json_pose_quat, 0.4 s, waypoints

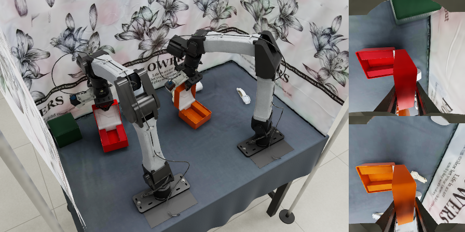R 312 -55 151, 23 4 -97, 95 22 24, 34. L 374 273 148, 20 -5 -98, 97 -16 20, 35. Camera -492 466 962, 60 -35 -72, -51 -86 0
{"right": {"position": [0.312, -0.055, 0.151], "rotation": [0.080, 0.619, 0.777, 0.088], "gripper": 0.034}, "left": {"position": [0.374, 0.273, 0.148], "rotation": [0.082, 0.758, 0.645, 0.060], "gripper": 0.035}}

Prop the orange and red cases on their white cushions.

{"right": {"position": [0.356, -0.135, 0.200], "rotation": [0.145, 0.644, 0.735, 0.152], "gripper": 0.000}, "left": {"position": [0.374, 0.202, 0.198], "rotation": [0.166, 0.718, 0.658, 0.155], "gripper": 0.000}}
